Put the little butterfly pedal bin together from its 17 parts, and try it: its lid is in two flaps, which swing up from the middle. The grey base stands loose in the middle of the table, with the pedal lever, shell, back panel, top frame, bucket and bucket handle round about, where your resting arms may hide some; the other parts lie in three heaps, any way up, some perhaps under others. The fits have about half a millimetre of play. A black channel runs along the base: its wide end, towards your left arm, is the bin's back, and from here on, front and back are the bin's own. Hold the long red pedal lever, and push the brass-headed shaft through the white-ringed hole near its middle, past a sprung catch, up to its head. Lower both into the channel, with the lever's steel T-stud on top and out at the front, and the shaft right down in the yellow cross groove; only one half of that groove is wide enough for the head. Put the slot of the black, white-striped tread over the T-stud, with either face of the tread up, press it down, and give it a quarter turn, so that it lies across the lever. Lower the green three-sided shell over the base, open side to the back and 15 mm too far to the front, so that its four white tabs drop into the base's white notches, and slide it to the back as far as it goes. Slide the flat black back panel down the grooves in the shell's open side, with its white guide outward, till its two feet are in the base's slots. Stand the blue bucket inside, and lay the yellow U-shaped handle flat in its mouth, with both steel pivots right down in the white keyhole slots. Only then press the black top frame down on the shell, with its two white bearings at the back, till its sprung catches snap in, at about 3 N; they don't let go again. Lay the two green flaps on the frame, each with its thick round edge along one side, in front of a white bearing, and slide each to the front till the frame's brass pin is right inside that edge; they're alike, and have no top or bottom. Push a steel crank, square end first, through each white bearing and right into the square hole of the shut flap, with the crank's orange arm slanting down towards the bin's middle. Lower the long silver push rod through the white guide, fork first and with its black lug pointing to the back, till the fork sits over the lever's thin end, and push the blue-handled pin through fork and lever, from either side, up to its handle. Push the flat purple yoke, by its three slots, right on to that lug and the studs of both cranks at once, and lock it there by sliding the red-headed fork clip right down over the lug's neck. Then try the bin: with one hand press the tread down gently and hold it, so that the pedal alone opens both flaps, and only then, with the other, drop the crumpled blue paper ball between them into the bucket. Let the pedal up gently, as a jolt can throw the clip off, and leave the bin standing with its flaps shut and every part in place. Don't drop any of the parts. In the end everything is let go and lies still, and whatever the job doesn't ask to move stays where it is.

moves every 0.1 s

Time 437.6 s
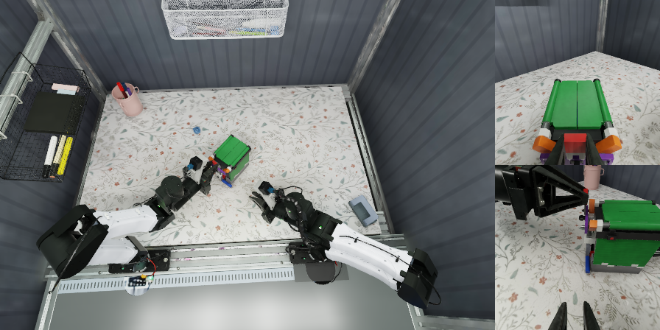C562 R505708334422535552556500583015 L475701359561514578579500439018

L498504499
L499503500
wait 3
L501501499
L503501498
L502501498
L502500498
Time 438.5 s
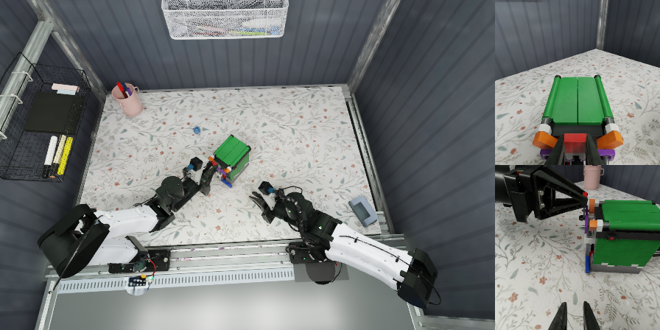C562 R505708334422535552556500583015 L475703359560515578579500439018

L501499498
L502499498
L502499498
L502499499
hold
hold
